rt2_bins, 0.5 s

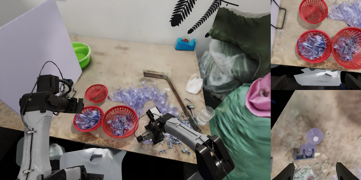R 253 -77 62, 6 20 -98, 84 51 15, 68. L 273 326 317, 50 0 -87, 1 -100 1, 92. Camera -68 3 879, 64 4 -77, 8 -100 1

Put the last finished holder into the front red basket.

0 128 127 124 126 131 128 66 128 128 128 128 128 128 0
